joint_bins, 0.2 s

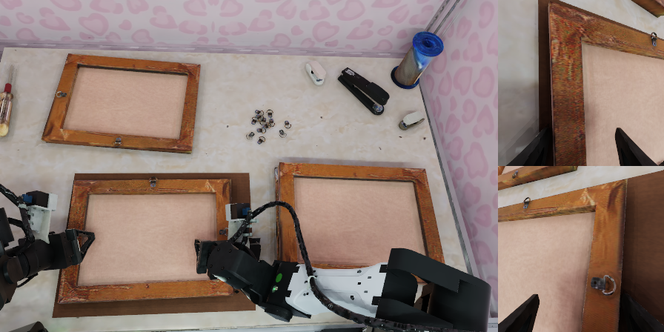R joints 65 95 32 14 23 55, 211 -5 34, 61 39 -69, 15 -91 -39, 86. L joints 18 64 16 -17 32 6, 224 282 33, 50 -40 -77, -4 -90 44, 68. Camera -8 11 863, 43 -10 -90, -4 -100 9

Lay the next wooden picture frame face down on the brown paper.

125 123 127 110 133 127 233 135 127 134 125 111 133 181
